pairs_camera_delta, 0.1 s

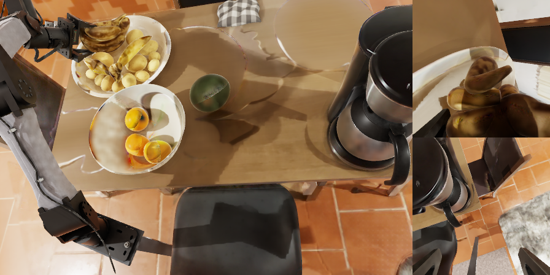R 399 11 328, 31 -7 95, 93 22 -29, 92. L -360 -307 903, 58 -25 77, 28 -83 -48, 77. Camera 689, -17 -42 -89

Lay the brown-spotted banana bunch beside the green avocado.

R: position x=+0 y=+0 z=+0 rotation rx=+0.0 ry=+0.0 rz=+0.0 | L: position x=-7 y=-19 z=-27 rotation rx=+4.1 ry=+0.0 rz=-0.1 grip=-3
